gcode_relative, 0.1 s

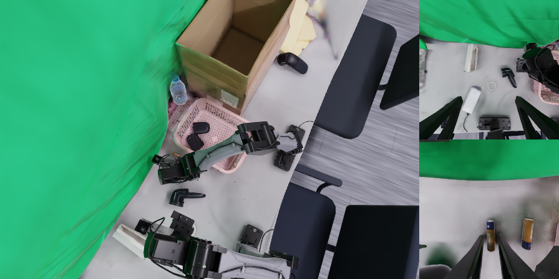R 392 71 19, 42 1 -91, 4 -100 1, 27. L 271 273 312, 48 -1 -88, 1 -100 2, 92. Camera 171 189 1200, 12 -25 -96, -90 -44 0

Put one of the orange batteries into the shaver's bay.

T1 G91 G1 X0.3 Y0.1 Z-2.5 A0.0 B0.0 C0.0 S26.6
